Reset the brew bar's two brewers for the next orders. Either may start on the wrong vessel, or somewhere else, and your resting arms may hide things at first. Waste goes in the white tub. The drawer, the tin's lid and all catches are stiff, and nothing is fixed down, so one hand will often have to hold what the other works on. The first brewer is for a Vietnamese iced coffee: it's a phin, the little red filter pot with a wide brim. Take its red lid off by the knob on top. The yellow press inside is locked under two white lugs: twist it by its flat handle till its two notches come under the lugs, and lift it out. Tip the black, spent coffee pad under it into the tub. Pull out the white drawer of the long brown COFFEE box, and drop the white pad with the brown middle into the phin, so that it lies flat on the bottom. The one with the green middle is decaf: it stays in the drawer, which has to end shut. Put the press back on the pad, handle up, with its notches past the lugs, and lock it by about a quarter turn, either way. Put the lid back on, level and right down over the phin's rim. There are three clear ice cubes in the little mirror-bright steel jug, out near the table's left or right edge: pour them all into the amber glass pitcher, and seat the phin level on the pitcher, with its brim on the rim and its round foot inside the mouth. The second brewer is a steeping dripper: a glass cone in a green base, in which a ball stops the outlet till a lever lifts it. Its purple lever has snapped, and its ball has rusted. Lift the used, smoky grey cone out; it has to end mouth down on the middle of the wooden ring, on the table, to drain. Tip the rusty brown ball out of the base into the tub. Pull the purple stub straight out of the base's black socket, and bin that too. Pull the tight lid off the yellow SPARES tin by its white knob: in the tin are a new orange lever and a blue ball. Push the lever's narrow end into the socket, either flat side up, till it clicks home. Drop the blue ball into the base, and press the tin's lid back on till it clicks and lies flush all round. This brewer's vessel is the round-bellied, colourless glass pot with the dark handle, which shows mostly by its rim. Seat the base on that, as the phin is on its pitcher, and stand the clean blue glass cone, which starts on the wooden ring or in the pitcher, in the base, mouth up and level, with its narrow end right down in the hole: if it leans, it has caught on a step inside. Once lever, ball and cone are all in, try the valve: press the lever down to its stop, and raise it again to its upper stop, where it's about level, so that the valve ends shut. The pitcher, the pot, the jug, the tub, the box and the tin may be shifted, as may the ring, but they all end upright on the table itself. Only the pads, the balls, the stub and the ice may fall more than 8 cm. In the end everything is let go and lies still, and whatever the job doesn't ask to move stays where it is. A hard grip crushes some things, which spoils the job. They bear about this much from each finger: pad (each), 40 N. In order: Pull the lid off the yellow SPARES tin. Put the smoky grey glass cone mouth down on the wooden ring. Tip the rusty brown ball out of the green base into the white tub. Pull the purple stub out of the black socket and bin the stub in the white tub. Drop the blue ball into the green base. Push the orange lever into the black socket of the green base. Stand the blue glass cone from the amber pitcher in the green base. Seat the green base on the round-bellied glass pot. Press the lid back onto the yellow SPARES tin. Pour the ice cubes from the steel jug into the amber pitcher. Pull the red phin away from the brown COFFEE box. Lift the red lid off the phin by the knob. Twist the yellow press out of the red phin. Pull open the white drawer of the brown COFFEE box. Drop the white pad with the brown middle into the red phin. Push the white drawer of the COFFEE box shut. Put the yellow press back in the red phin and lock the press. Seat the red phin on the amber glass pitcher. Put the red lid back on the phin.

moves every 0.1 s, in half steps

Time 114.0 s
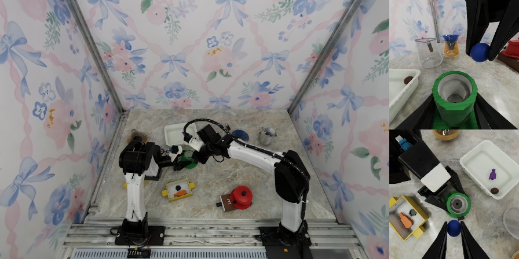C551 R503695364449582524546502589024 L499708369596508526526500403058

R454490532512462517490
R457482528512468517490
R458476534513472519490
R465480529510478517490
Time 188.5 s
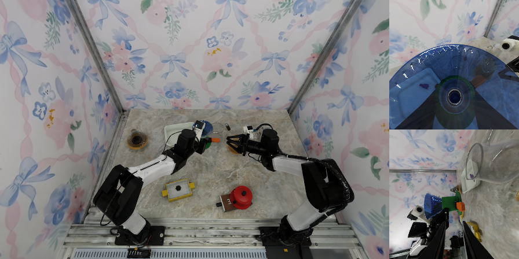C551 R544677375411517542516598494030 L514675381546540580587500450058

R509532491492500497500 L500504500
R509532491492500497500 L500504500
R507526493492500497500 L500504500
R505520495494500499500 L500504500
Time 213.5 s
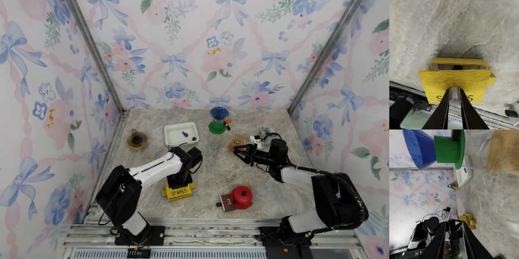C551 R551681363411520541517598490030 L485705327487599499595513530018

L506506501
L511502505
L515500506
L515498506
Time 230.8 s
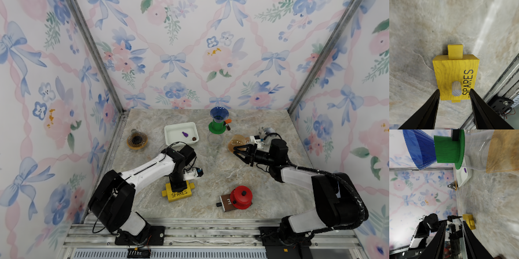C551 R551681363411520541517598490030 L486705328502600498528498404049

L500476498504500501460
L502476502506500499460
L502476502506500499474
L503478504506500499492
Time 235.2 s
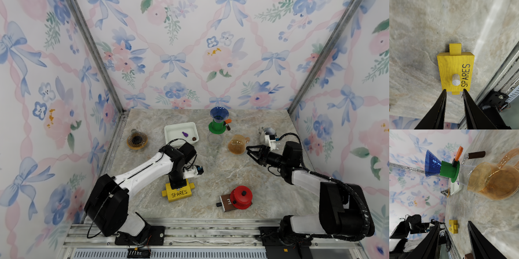C551 R569683365419524554536593511052 L486699328502600501528501404029

R546518482525496479500
R553520485529498476507
R553520489533496474507
R568524493539498471511
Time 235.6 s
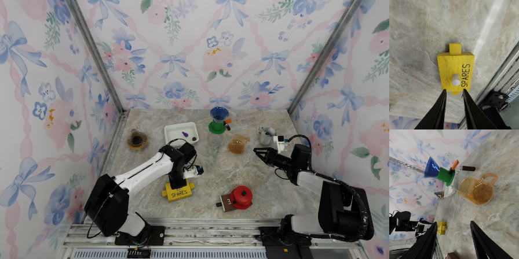C551 R580685365425525561548584524061 L486699328502600501528501404029

R576530498540500469508
R569536503540498467511
R566536510544496466507
R565530520546496466511
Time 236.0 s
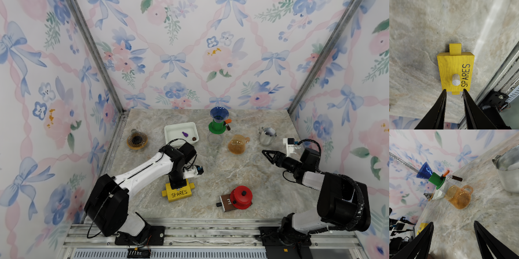C551 R594691367432526568562570535075 L486699328502600501528501404029

R566526526550498465508
R563518534550498463510
R560508541552498463506
R557502547552498465506
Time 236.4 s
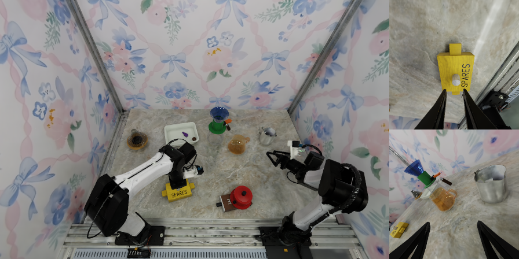C551 R604698372438523575573552545086 L486699328502600501528501404029

R555502549550498465500
R551502548546498468506
R548502546544498470500
R544500543541500472500
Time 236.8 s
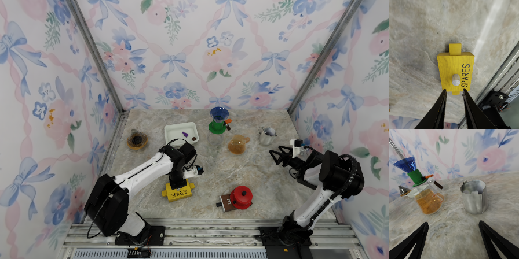C551 R613701380441517579579532552092 L486699328502600501528501404029

R539504537535500475500
R535504534531500478500
R532504532530500480500
R528508529524500483500
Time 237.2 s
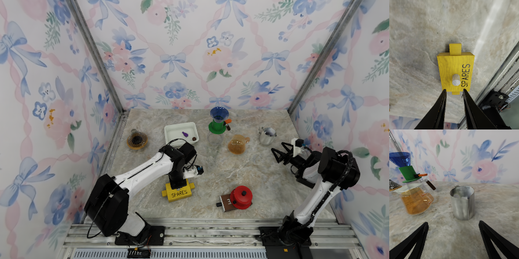C551 R618704386444511582582516554092 L486699328502600501528501404029

R523508523520500485500
R521506519517500488500
R516504512511500492500
R513506508509500495500
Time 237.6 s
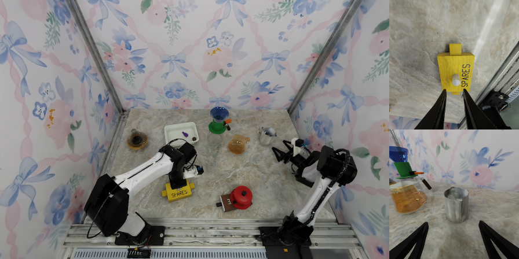C551 R621704389445508583583506555092 L486699328502600501528501404029

R513508508507500495500
R513510510507500495500
R514512512507502495500
R513512510507502495500
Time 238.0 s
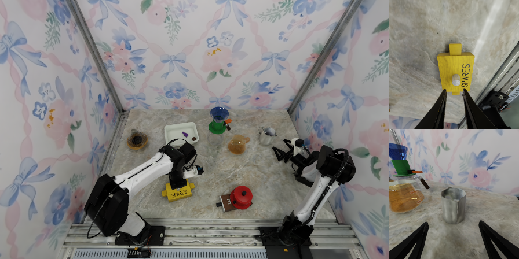C551 R622705391445505583584501555092 L486699328502600501528501404029

R511512507
R509508505
R508506501
R508506501
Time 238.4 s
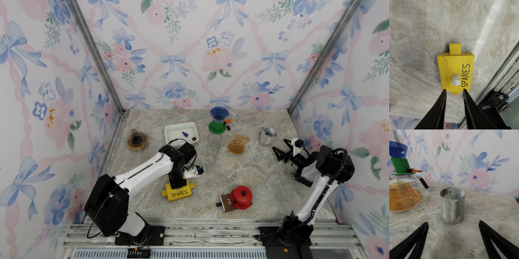C551 R623705391445504584584499555092 L486699328502600501528501404029

R506506501
R506508501
R506508501
R504506501
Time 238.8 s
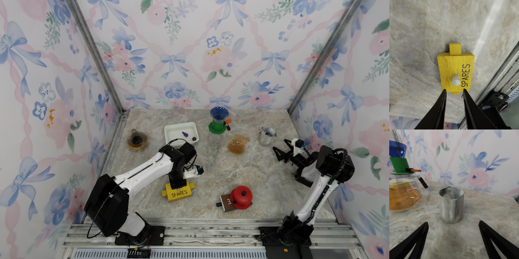C551 R623706391446505584584499554092 L486699328502600501528501404029

hold
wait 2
R481502523498504502500
R464502545498510502500
R464502545498510502500
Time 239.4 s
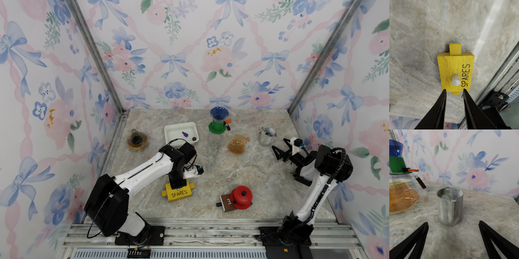C551 R621706394447505585585499553092 L486699328502600501528501404029

R458502550498510502500
R470502548498514502500
R476502548499516504500
R481502537499514504500
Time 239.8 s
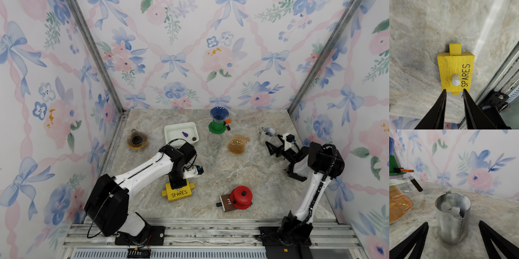C551 R615707401450505586586498550092 L486699328502600501528501404029

R484504530497510504500
R489502528498510502500
R489500528498508502500
R485502524497506504500
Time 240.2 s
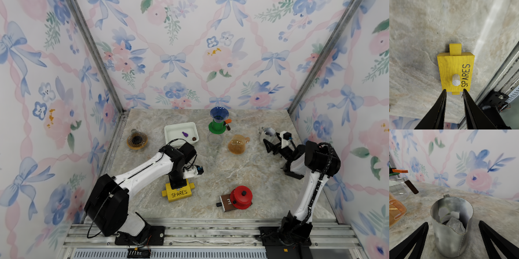C551 R614706404453504588588498547092 L486699328502600501528501404029

R488506518497504504500
R490506515497504504500
R490506517
R486502520
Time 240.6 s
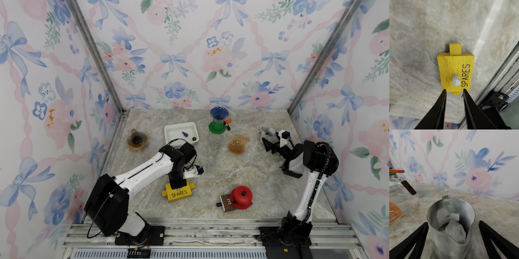C551 R613707407454504589589498546092 L486699328502600501528501404029

R484502518
R487502512
R493504507
R495504505
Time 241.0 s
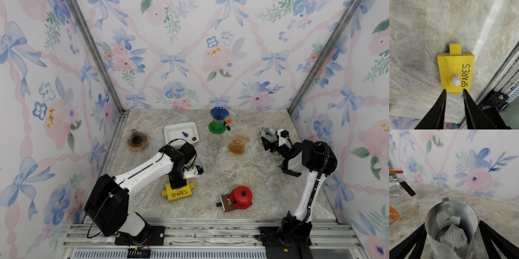C551 R612707408454504589589498546092 L486699328502600501528501404029

R495504505
R493504505
R492502503
R494502503
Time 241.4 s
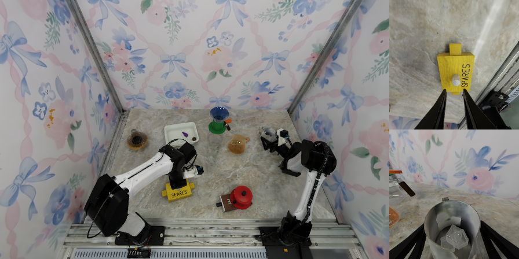C551 R611707408454505589589500546092 L486699328502600501528501404029

hold
R502500500500500500460
R502500500500500500460
R500500500500500500460
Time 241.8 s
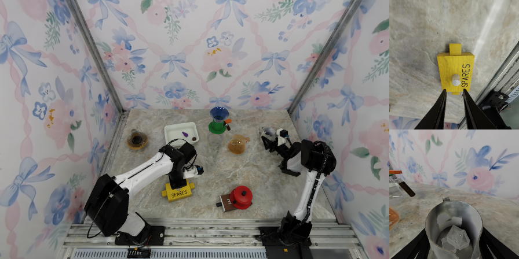C551 R611707408454505589589500546073 L486699328502600501528501404029

R500500500500500500460
R502500500500500500460
R502500500500500500460
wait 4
R500468500
R500434500
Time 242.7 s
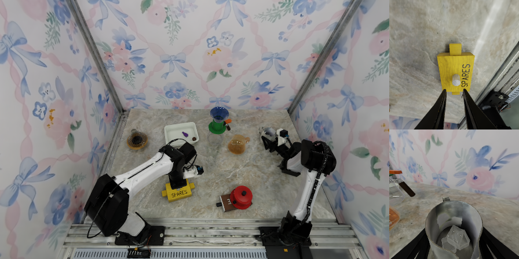C551 R611707409454505589589501546073 L486699328502600501528501404029

R495408495499500494490
R491382489503502490490
R477372479507504473490
R464382472505504461490
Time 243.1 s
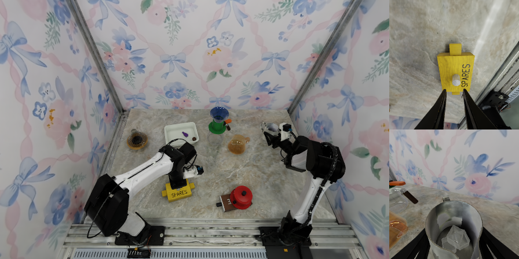C551 R610694407457510590590499544073 L486699328502600501528501404029

R449412462500506452490
R444438459497508446490
R448468454494510442490
R454484454494512438490
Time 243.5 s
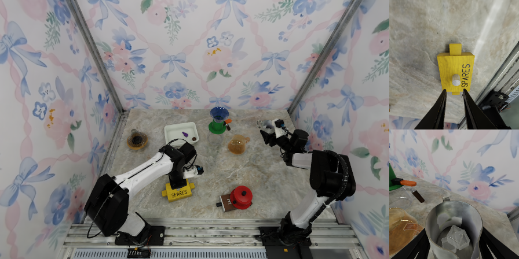C551 R600686402462523590588480542073 L486699328502600501528501404029

R460488453494512436490
R462484455496512436490
R466478458500512439490
R475476463503512445490
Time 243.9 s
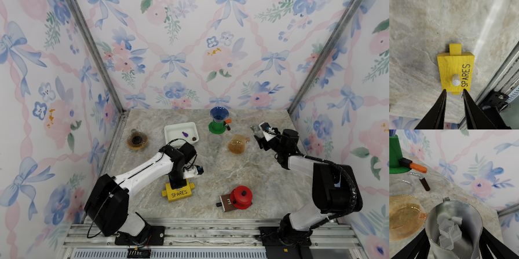C551 R592687395473539588581459542073 L486699328502600501528501404029

R484476468504510453490
R497474478506510467490
R500468482509508473490
R498464484511506476490
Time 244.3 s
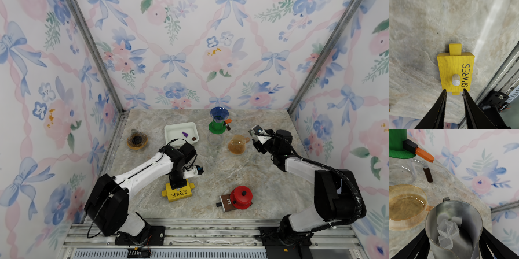C551 R589689392483547587575448542073 L486699328502600501528501404029

R490460485511504478490
R488456485514502480490
R488454487514502482490
R491454489514502482490
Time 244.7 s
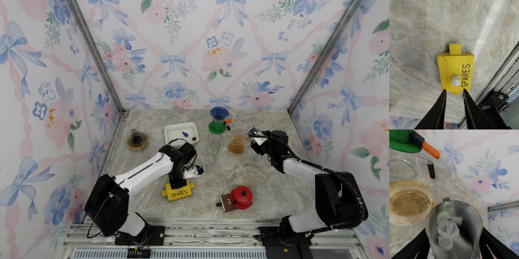C551 R587689389488550586570443543073 L486699328502600501528501404029

R491454489514502484490
R495454495515502488490
R500454498515502492490
R502452502518502496490
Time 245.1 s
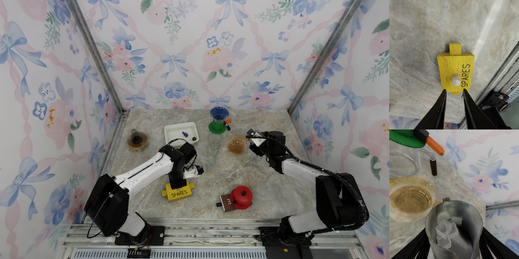C551 R586689388492552585567440543073 L486699328502600501528501404029

R500450502518500498490
R496448503518498498490
R496448503518498500490
R496454503518498500490
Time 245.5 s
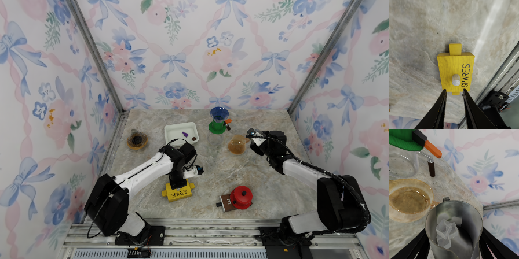C551 R586686388492549587567438541073 L486699328502600501528501404029

R497470504512498500490
R497486504508498499490
R499496504
hold
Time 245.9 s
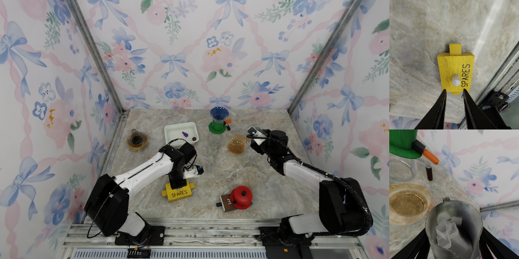C551 R586683388492545589566436539073 L486699328502600501528501404029

hold
hold
hold
hold
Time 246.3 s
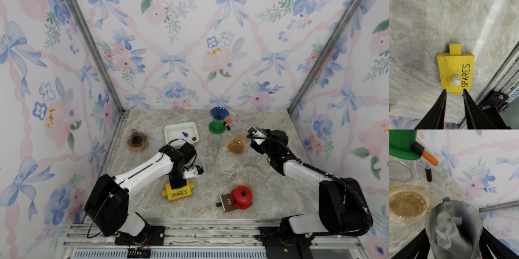C551 R586682389492544589566435538073 L486699328502600501528501404029

R500504500
R500504500
R500510498494502487490
R497516496490502471490
R496518497487504459490
R496520499482504454490
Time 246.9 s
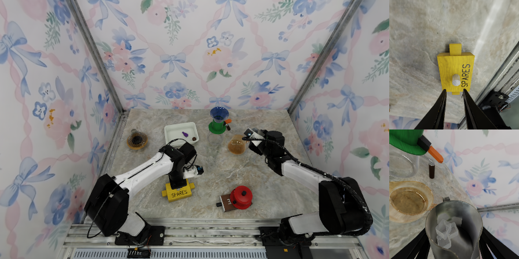C551 R584684387496547588558429540073 L486699328502600501528501404029

R501516504482506452490
R505512505484508452490
R506514503484508452490
R506516501483508450490
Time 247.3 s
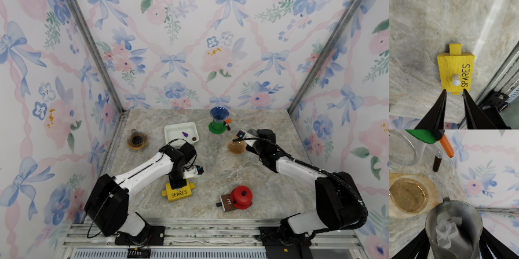C551 R581686388506551586541421545073 L486699328502600501528501404029

R504514501483508450490
R503510504483508448490
R504508503483508450490
R506508503483508450490
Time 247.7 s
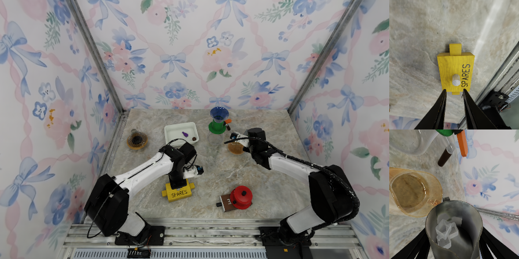C551 R579687389517553583524416549073 L486699328502600501528501404029

R510508501484508452490
R510508499484508452490
R510508497482508454490
R509510495482508454490
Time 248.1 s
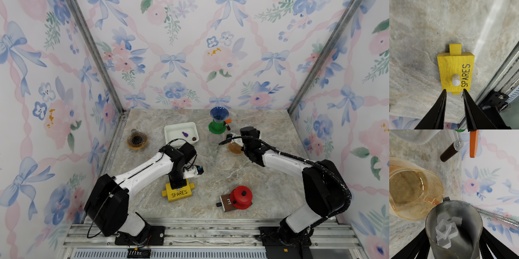C551 R577687390528551581509415551073 L486699328502600501528501404029

R509510493480508454490
R509510491480508454490
R509512491480508454490
R511512491480506452490
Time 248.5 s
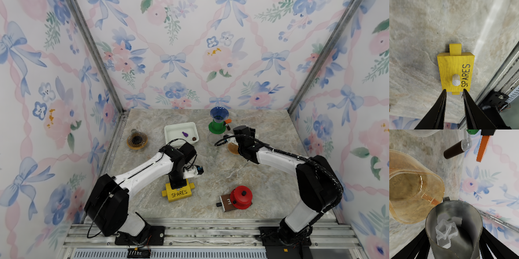C551 R575686391536549579496416554073 L486699328502600501528501404029

R511512489480506452490
R511510489479506450490
R509510489479508450490
R509508489479508450490
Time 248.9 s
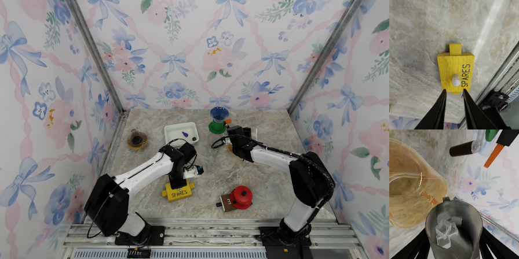C551 R573687392544546577483420557073 L486699328502600501528501404029

R511508489479508450490
R512508486479508448490
R512508486479508448490
R510508487479508446490
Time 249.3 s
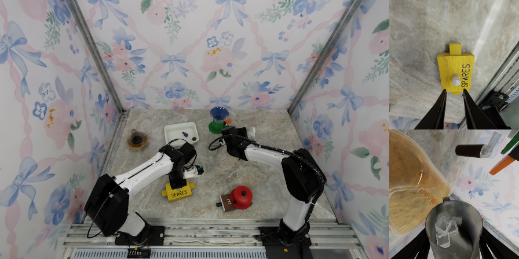C551 R571687393551541575471426560073 L486699328502600501528501404029

R510508487477508447490
R510506487477508447490
R510506487477508447490
R510506485479508444490
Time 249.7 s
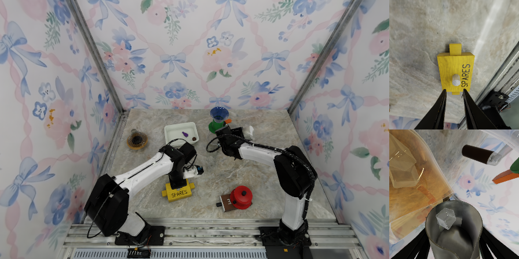C551 R569688393558536573460434564073 L486699328502600501528501404029

R510506485479506444490
R512508484478508442490
R510508487477508445490
R509510489477508445490
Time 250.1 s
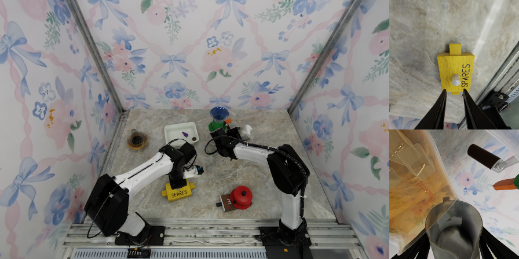C551 R568687394564528572451443566073 L486699328502600501528501404029

R512510486478506454490
R516512484481506462490
R518512484482504470490
R518512486484506474490
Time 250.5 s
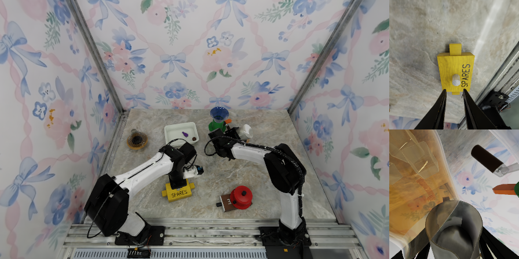C551 R567687394565525571447449567073 L486699328502600501528501404029

R518512486485506476490
R518514486487506476490
R518512486487506477490
R514512486486504482490
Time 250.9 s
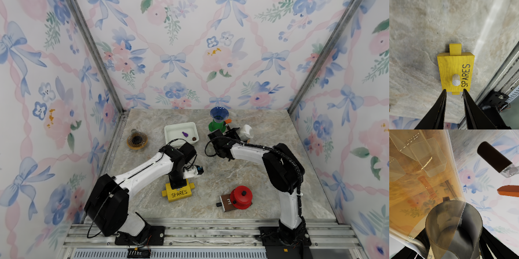C551 R568688393569522569445453569073 L486699328502600501528501404029

R511510489486502488490
R507508493489500493490
R503508496494500497490
R502506498
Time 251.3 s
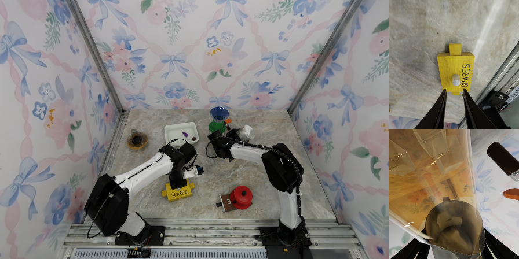C551 R569688392570521568443459572073 L486699328502600501528501404029

R500506500
R498504502
R498504502
R498502502
R498504502
R498504502
R498504502
R498502502
R498502502
